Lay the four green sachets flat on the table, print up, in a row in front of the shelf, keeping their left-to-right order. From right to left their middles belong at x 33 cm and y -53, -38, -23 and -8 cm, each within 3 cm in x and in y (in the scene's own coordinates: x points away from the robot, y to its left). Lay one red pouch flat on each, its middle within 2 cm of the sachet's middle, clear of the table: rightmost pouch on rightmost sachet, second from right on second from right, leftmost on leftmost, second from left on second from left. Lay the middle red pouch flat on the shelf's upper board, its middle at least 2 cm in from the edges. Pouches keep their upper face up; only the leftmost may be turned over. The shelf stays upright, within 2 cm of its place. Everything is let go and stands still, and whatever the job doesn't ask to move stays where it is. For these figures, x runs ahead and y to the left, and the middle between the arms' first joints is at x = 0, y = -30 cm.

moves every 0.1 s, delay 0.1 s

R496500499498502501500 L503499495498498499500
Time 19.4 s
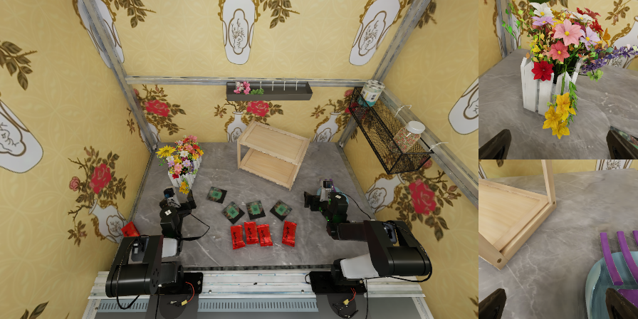C550 R592709365493545589599511503091 L436695360490519598598485513091

R491501497495505501500 L505498490497496498500
R479501493488512503500 L513496477492489495500
R471498491484519504500 L516501465486483492500
R465497489477528506500 L521513465476472489500
R466503482471536506500 L518526471466462487500
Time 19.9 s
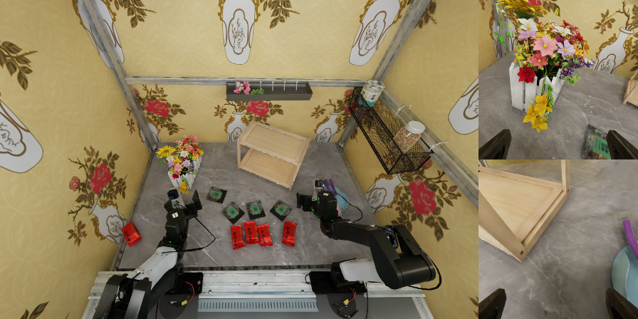C550 R580709364494554584599513498091 L446686355490518598596477514091

R468512474465542505500 L515540484459455488500
R471520467461544503500 L508543488460450490500
R480525462462543500500 L508537493464448491500
R486522460464540498500 L513530496467450491500
R495518462470535497500 L513523505471453491500
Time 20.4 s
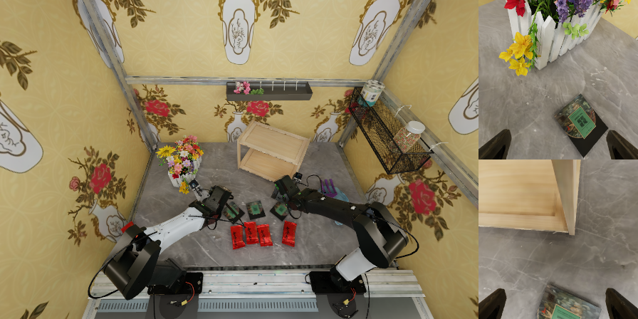C550 R556709361512582556589516457091 L464697359463563568576478562091

R498515466475529497500 L512524510471458491500
R503514471481521497500 L506527513472465492500
R505513477486514497500 L500527515474470494500
R507509483491509496500 L496528507477478497500
R506505488494505497500 L495528500480485499500
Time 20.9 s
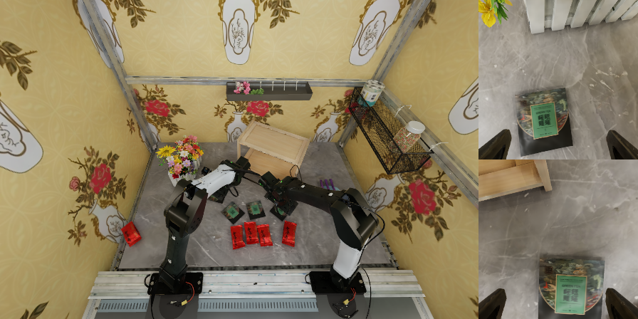C550 R552714354523592530573504432091 L475707378454584529535488593091

R504501492496503497500 L492524488483491502500
R503500494497502497500 L491518484487494503500
R504499495497501497500 L490510483490496504500
R503499495498501497500 L490504486492497504500
R503500496498501497500 L490503487493498505500
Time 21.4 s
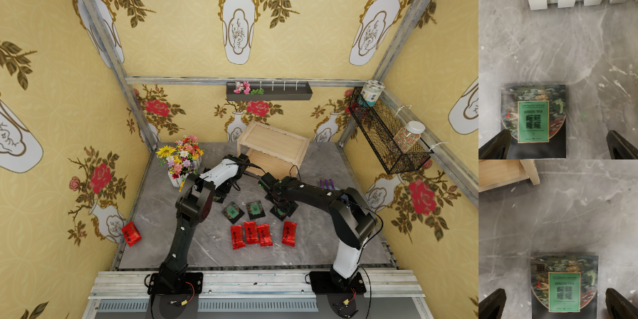C550 R552714353524593528571503430091 L476714378454587519529495596091

R503501497498501497500 L490503487493498505500
R503501499 L489503488493498505500
R502500500 L489503488493499505500
R502499500 L490502489493499504500
R501499501 L492500491495499504500
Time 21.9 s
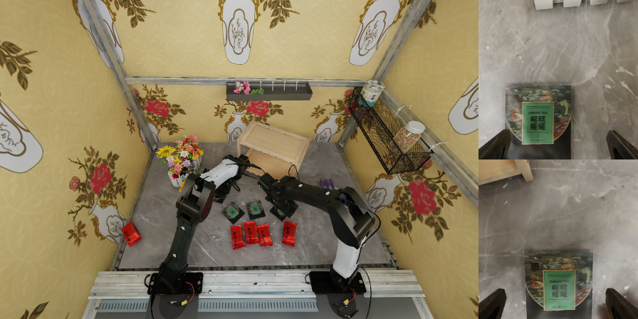C550 R553715352526593525571499429091 L475714376453587516528498596091

R501499502 L494499494497499503500
R501499502 L497499497
L498499499
hold
hold
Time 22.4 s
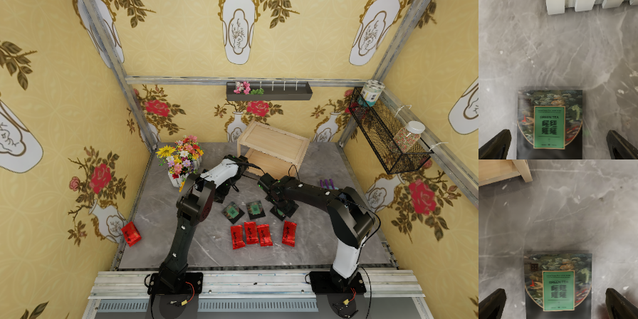C550 R553715352527593525571499429091 L473714374451586512527502596091

hold
hold
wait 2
R499503497501499501500 L500500498
R497507493 L500501495
R497512491501498501500 L499503492
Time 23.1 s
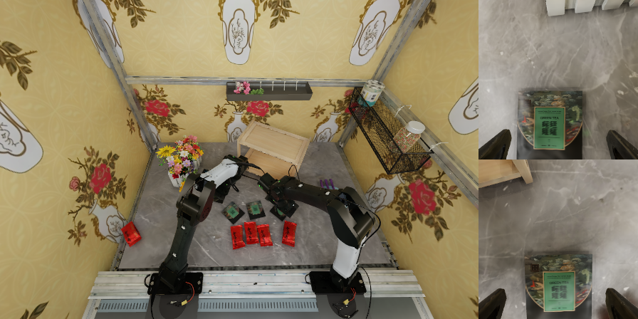C550 R553715352527593526571499429091 L473714374450586512527502596091

R498516488 L499504488
R499515492 L501508490
R499514495 L503510494503500498500
R499512498 L505508499505500497500
R499513497 L506507501505501497500
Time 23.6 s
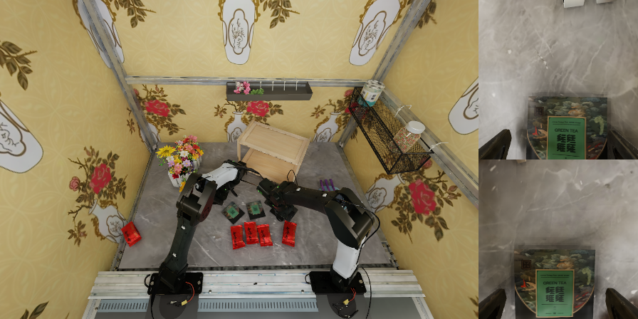C550 R552720350526593527572500431091 L471721370448585509525506597091

R500513496 L507506501504501497500
R501513495 L507509501503501496500
R502511495 L507510500502501496500
R502509495 L507511499501501496500
R502507495 L507510498500501495500
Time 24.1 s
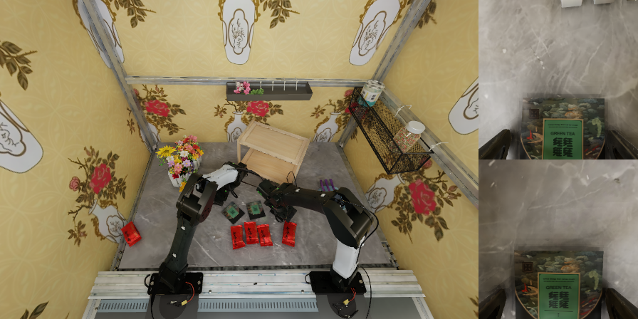C550 R551721350525593528572502431091 L471721371447584512526502597091

R502507495 L508510498500501495500
R502507495 L508510497499501495500
R502507495 L508510496499501495500
R503507495 L508510496498501495500
R502507495 L508510496498501495500
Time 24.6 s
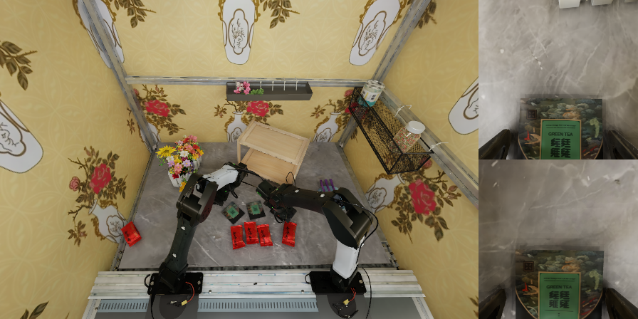C550 R551721350526592530573502431091 L471721372446583513526501597091

R502507495 L508510496498501495500
R502507495497500501500 L508510496498501495500
R501507495497500501500 L508510496498501495500
R501507495497500501476 L508510496498501495478
R502507494497500501476 L508509496498501495478
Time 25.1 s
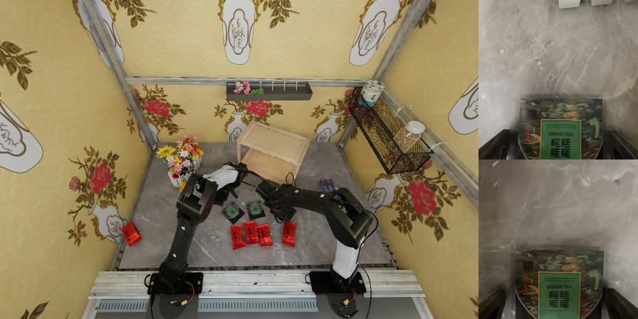C550 R552721350526592530573501431085 L471721372446583513526501597086

R501506495497500501487 L507509496498501495488
R500506495497500501494 L507509496498501495494
R501499495497500501494 L506503496499501495494
R502492496497500501494 L506497495499501495494
R517486504497498502504 L503486484499504496504
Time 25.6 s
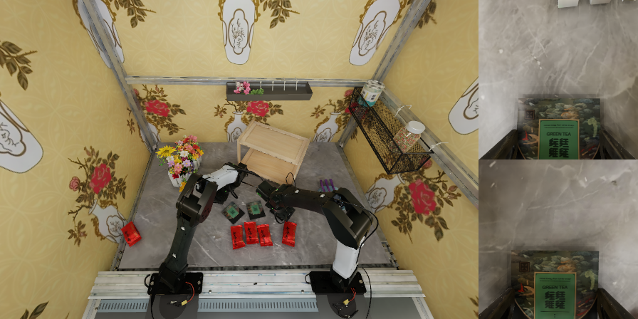C550 R552721350527592530573501431073 L471721371447584514527501596075

R533480511497497502500 L499476473498507496500
R549480519497491501500 L488473460498516497500
R553482524499484501500 L483471459500526497500
R540487523500478501500 L480477474502531497500
R527491522502475502500 L482485493504533497500
